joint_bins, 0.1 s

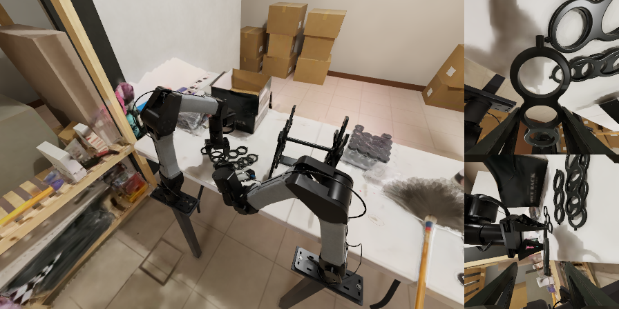R joints 86 110 53 35 43 105, 154 156 124, 74 62 -28, -21 -19 -96, 73. L joints -14 95 67 -74 12 -52, 221 217 93, -25 -15 -96, 62 -79 -4, 59. Camera -276 -107 706, 63 32 -71, 45 -89 0

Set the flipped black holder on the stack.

128 128 128 128 128 128 215 129 133 133 130 125 142 134
